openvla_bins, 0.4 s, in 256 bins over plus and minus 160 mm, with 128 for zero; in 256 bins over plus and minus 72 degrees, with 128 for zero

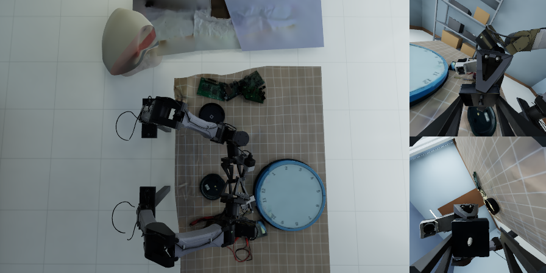R 127 196 842, 14 -92 38, -46 28 84, 80. L 135 174 835, 10 99 4, -88 11 -47, 56. Camera 1027, 0 -8 -100

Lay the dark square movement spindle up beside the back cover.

129 128 128 128 128 128 223 128 128 128 128 128 128 110
